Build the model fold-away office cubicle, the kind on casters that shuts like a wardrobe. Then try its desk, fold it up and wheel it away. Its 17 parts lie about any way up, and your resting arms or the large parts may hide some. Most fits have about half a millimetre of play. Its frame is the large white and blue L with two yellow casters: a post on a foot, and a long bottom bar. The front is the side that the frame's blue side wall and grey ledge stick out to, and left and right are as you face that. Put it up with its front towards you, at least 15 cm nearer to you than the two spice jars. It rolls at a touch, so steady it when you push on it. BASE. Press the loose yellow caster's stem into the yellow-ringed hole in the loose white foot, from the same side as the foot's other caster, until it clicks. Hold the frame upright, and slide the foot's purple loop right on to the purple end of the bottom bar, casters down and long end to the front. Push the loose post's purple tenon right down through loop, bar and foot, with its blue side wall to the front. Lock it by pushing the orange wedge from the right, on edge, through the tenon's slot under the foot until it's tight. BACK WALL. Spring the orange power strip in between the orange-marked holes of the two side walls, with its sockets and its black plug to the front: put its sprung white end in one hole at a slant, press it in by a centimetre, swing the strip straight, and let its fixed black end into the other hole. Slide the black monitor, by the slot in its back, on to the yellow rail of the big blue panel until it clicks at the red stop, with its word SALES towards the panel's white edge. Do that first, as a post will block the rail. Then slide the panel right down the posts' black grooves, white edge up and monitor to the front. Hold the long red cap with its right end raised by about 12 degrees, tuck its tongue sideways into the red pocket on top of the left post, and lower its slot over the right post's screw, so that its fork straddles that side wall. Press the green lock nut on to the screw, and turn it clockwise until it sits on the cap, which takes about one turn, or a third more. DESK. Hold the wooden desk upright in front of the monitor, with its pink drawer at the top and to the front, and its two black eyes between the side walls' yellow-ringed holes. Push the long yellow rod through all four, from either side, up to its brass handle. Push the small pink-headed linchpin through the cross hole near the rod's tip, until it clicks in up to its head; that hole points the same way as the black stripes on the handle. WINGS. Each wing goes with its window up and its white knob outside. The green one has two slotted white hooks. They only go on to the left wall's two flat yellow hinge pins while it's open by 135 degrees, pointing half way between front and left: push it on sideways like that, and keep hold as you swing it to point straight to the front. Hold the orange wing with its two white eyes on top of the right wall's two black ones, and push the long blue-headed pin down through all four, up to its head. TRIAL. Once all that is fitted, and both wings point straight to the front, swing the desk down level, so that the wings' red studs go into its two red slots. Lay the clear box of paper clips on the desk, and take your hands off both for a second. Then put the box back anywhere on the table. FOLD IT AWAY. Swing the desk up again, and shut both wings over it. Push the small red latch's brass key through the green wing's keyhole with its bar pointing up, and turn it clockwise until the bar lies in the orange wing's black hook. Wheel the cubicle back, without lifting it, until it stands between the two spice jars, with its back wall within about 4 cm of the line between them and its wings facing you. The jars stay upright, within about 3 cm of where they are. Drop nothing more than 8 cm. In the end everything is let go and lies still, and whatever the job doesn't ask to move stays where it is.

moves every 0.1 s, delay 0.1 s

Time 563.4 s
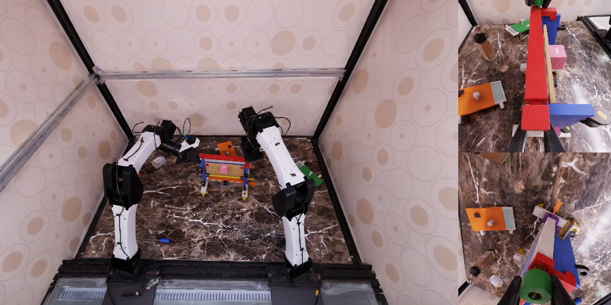C551 R515664376490597522520523405028 L463673380586550492490500400020

R503502501498527505500
R503502500499517502500
R504501499499509500500
R504500499500505499507
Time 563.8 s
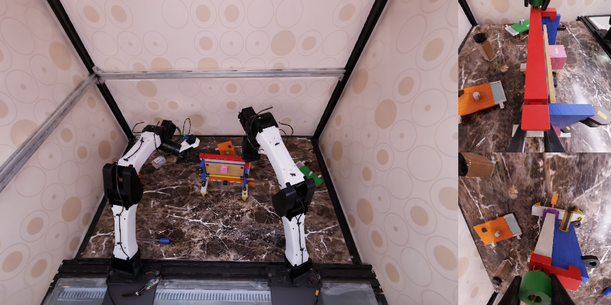C551 R514665377489597522498522402027 L463673380586550492490500400020

R500500500500500500500
R500500500500500500500
hold
hold
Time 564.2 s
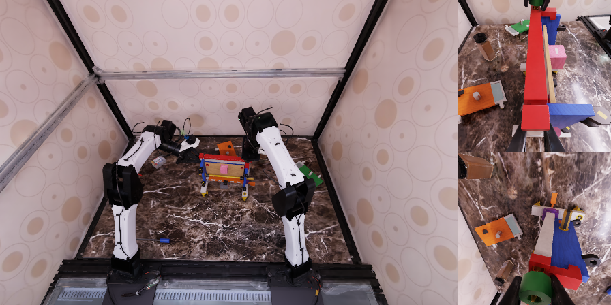C551 R514665377489597522497522402027 L463673380586550492490500400020

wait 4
R500500500500500500524
R500500500500500500524
R501500499500500500514
R503502493497500499500
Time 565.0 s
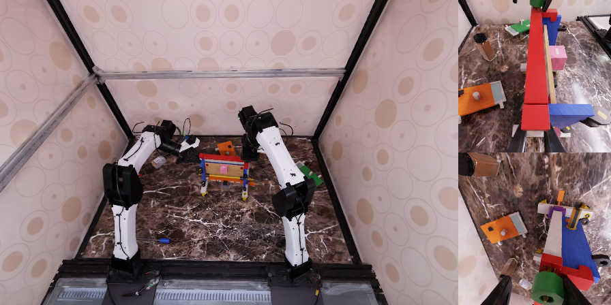C551 R514664379488596525496525403049 L463673380586550492490500400020

R503503493497500499500
R502503493497499499500
R502503493497499499500
R502503493496500499500
R503500493497500498500
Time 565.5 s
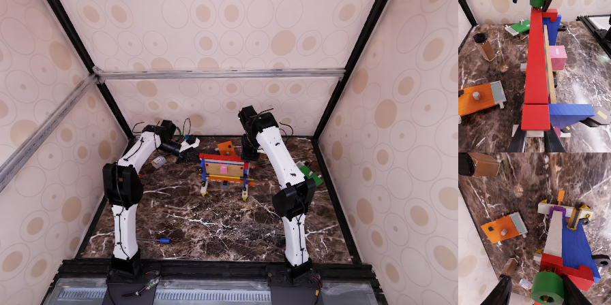C551 R514664379488596526496525403049 L463673380586550492490500400020

R505498492497501498500
R505498492499478492500
R504498494502456487500
R502497497506437483500
R501497500508427482500
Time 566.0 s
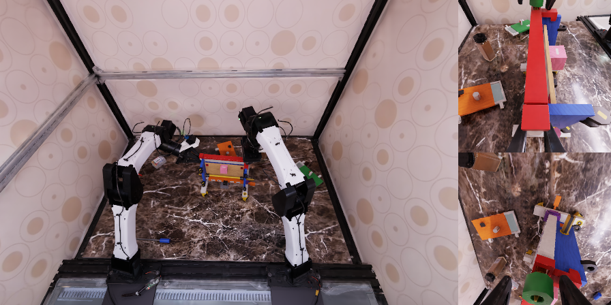C551 R514664376489597522525524406049 L463673380586550492490500400020

R501497502509422481500
R502497502510420480500
R501496503511418480500
R501494504512418481500
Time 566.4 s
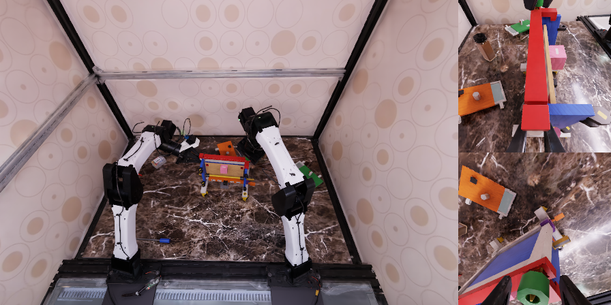C551 R514665375490598519585519450049 L463673380586550492490500400020

R501494504512417481500
R501494504512417481500
R501494504512417481500
R501494504512417481500
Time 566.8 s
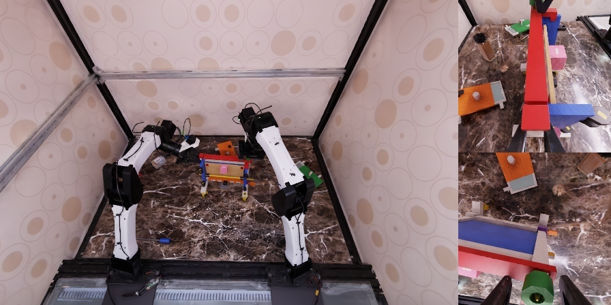C551 R514665375490598519596505526049 L463673380586550492490500400020

R501494504512417481500
R501494504512417481500
R500494504512417481500
R500494504512417481500
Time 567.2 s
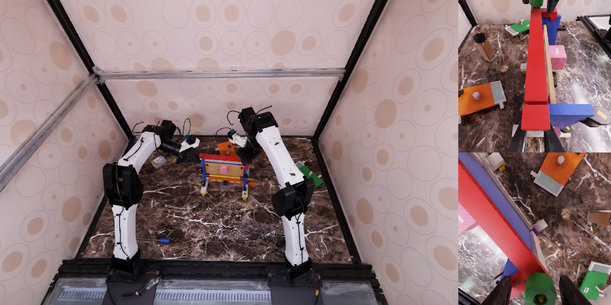C551 R514665375489597520549488586049 L463673380586550492490500400020

R501495503511417480500
R503496503511417479500
R504497502511418479500
R502497503511418480500
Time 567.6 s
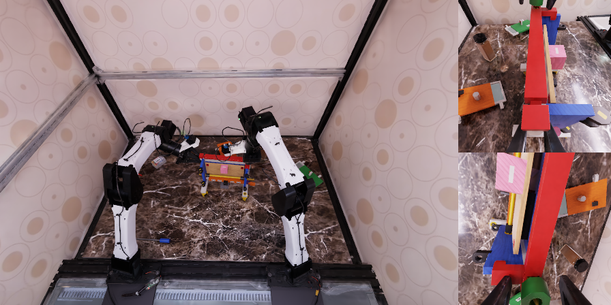C551 R514664376490597521472477593049 L463673380586549492490500400020

R501497503508440485500
R500497502506462491500
R500497503504480495500
R501497503503489497500
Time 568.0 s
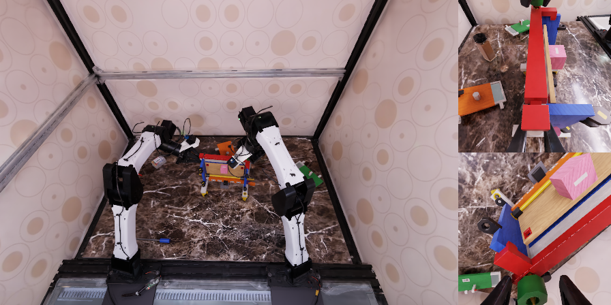C551 R515664376490597521431478569049 L463673380586549492490500400020

R501497503502494498500
R500497503502496499500
R500497502502498500500
R500497501
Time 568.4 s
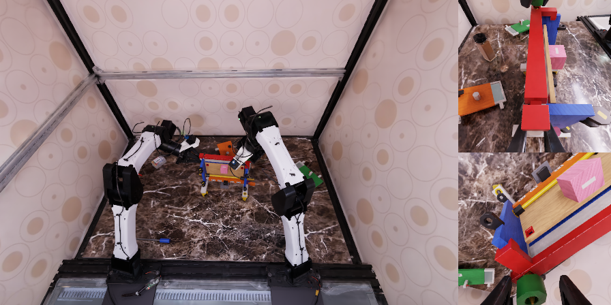C551 R515664376491597522426479564049 L463673380586549492490500400020

R500497501
R500497500
R500497500
R500498500
R500498500
R500498500
R500498499
R500498499
R500498499
R501498499
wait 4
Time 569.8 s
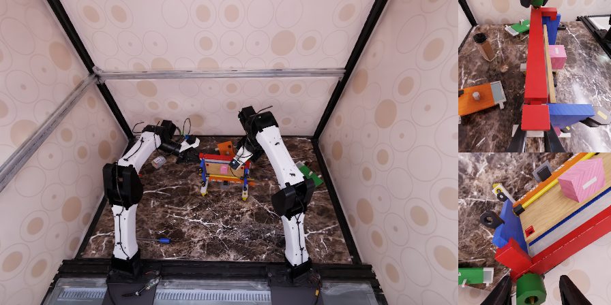C551 R515664376491597522426478564049 L463673380586549492490500400020

hold
hold
R499501500500500500495
R499501500500500500495
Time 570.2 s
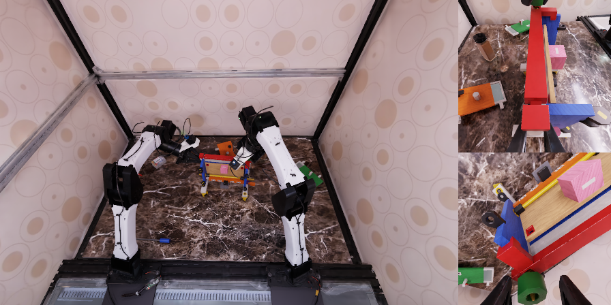C551 R515664376491597522426478564048 L463673380586549492490500400020

R500500500500500500494
R500499501500500500494
R500499501500500500494
R500499500500500500494
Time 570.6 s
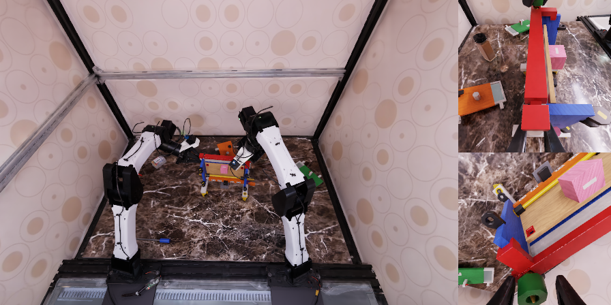C551 R515664376491597522426478564040 L463673380586549492490500400020

R499499501500500500494
R499499501500500500494
R499499502500500500494
R500503501499500500494
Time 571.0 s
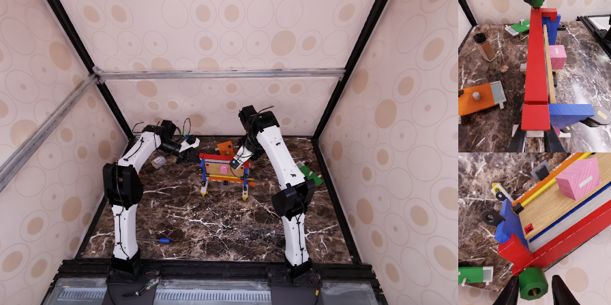C551 R515662376490597524427477564032 L463673380586549492490500400020

R500505501499500499494
R499507501498500499494
R499507501498500499494
R500507501499500499495
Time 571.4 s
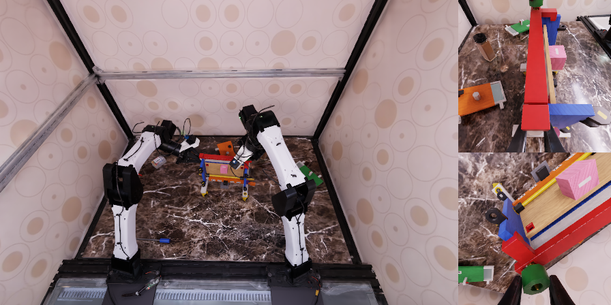C551 R515662376490597523427477564027 L463673380586549492490500400020

R500506501499500500495
R500506501499500500507
R500506500
R499506500
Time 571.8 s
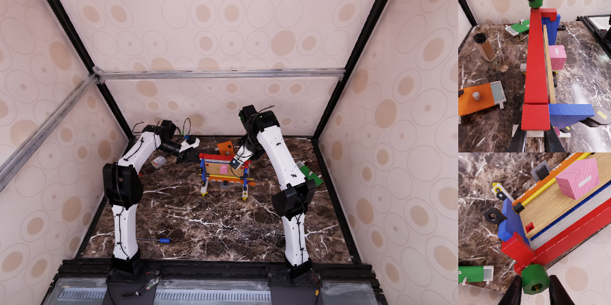C551 R515662376490597524427477564027 L463673380586549492490500400020

R499506500
R499506500
R499506500
R499506500
R499506500
R499506500497513503500
R499505500495526506500
R500504500494536509500
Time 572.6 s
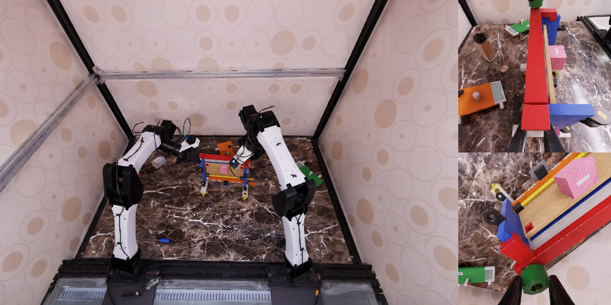C551 R515662376490597524433476570027 L463673380586549492490500400020

R500504500494542510500
R499503499494544511500
R498503499494546511500
R499503500494547512500
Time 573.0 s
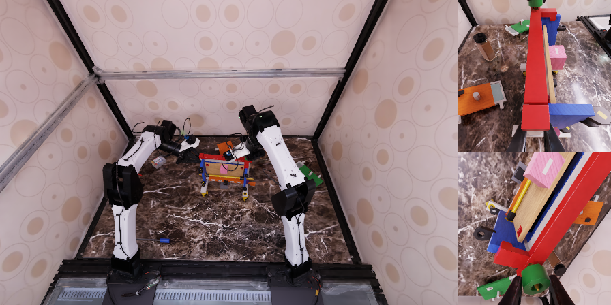C551 R515662376491597523468475591027 L463673380586549492490500400020

R498502500494548513500
R498502500494548513500
R497501500494548513500
R497501500494548513500
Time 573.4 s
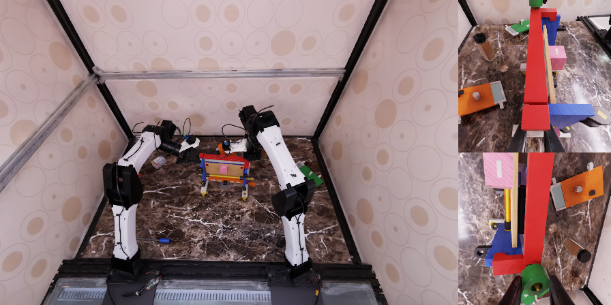C551 R516662376492597523514478597027 L463673380586549492490500400020

R497501500494549513500
R497500500495549513500
R498500500495548513500
R498499500495548513500
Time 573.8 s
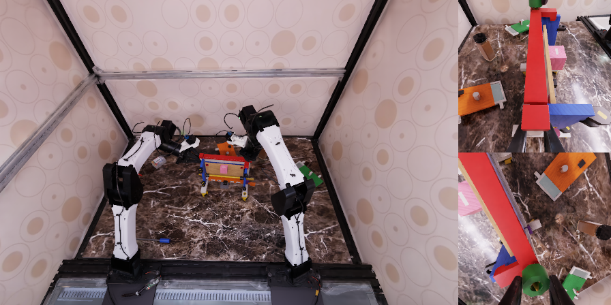C551 R516663376492597522558486580027 L463673380586549492490500400020

R498499500495548513500
R498499500495548513500
R498499500495548513500
R498499500495548513500
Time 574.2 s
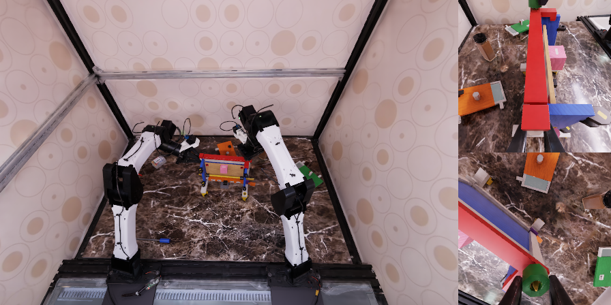C551 R515663376492597522588497547026 L463673380586549492490500400020

R497499500495548513500
R497498500496548513500
R498498500496548513500
R498498500496549513500
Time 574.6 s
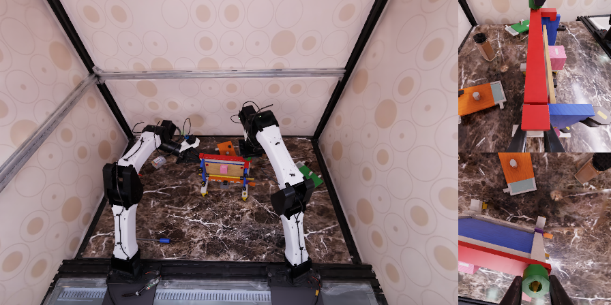C551 R515663376492597522600507503026 L463673380586549492490500400020

R498498500496549514500
R497499501496549514500
R497499501496549514500
R496498501497549514500
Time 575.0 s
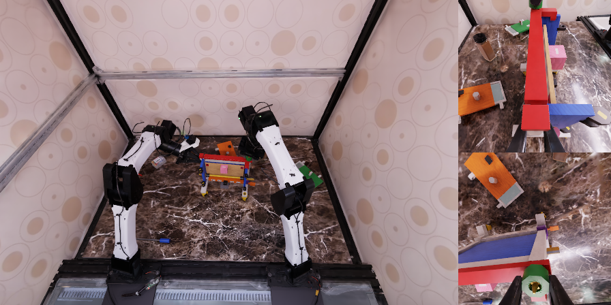C551 R516663376493597521590515459026 L463673380587549492490500400020

R496498501497549514500
R496498502497549514500
R497497502497549514500
R497497502497550514500
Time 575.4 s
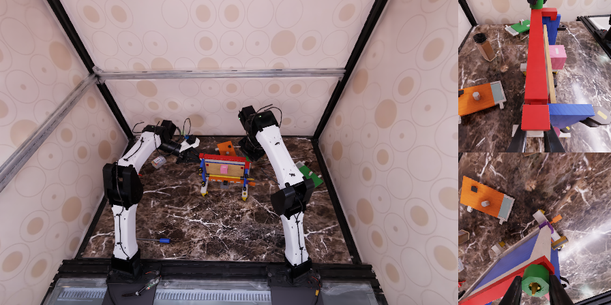C551 R516663376493598521560521423026 L463673380587549492490500400020

R496498502497550514500
R496499503497549514500
R496501503497549514500
R496501503499536511500
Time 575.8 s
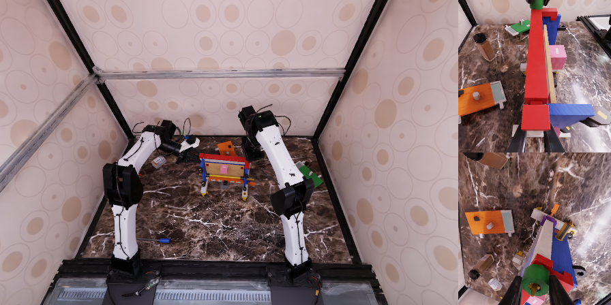C551 R516663376492598521517522404027 L463673380587549492490500400020

R496500502500523508500
R497498502500512505500
R498498502500506503500
R500500500500500500500
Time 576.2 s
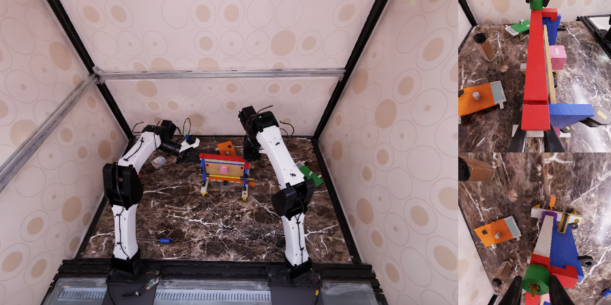C551 R516664376492597521498521402027 L463673380587549492490500400020

R500500500500500500500
hold
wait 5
R500500500500500500524
R500500500500500500524
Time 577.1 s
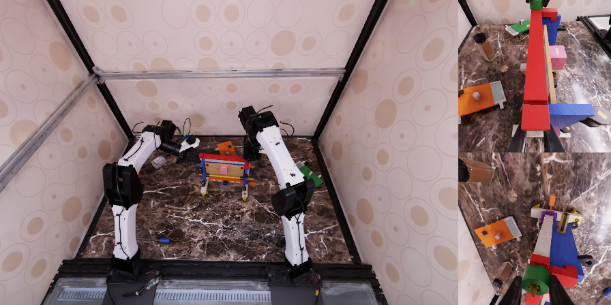C551 R515664376491597521498521402036 L463673380587549492490500400020

R500500500500500500515
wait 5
R499501501
R497503502500500501500
R497503502502480496500
R498502502504460492500
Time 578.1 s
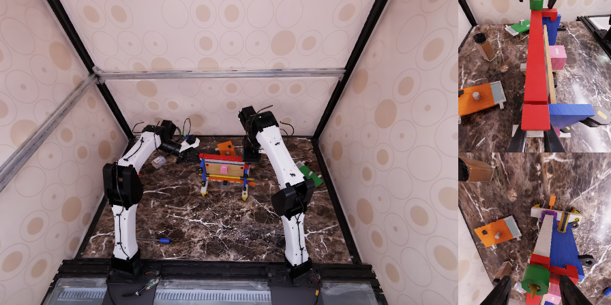C551 R515664376491597521500521402050 L463673380587549492490500400020

R499501501506443487500
R499501501507434485500
R499501501507429484500
R500500500508427483500
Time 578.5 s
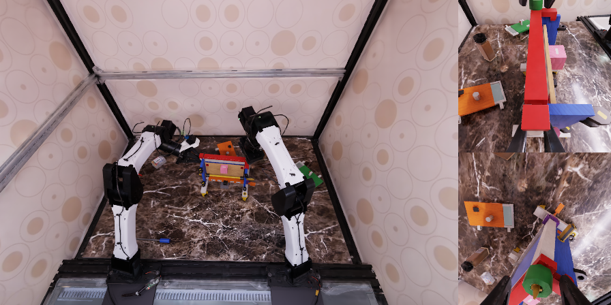C551 R514664376490597521554523419050 L463673380587549492490500400020

R501500500508426482500
R501500500508425482500
R501499501509425482500
R501499501509425482500
